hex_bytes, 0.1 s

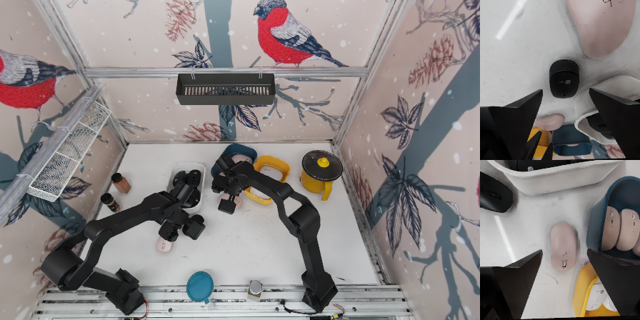R -45 809 499, -22 95 21, 28 -15 95, 73. L -203 821 386, 17 96 22, -80 0 60, 74. Camera 878, 0 76 65, 100 0 0

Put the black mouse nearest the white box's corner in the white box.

7FB8128477827F47EC22E81C803854800800800234
